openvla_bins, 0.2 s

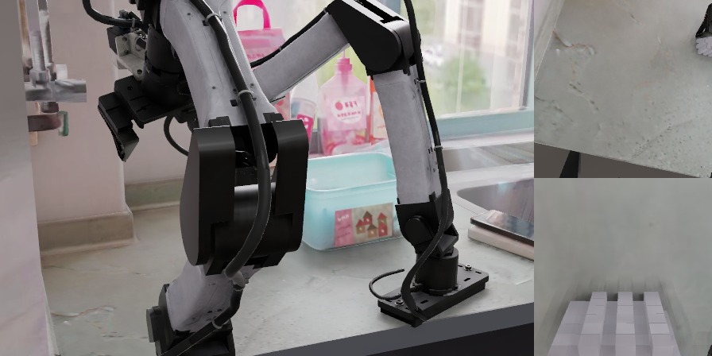R -26 102 1393, 0 95 31, 91 -13 39, 83. L -130 -49 986, -20 57 79, 80 -36 47, 92. Camera 558, 0 -95 -30

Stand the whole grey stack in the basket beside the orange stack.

128 132 129 128 128 128 232 128 128 128 128 128 128 255
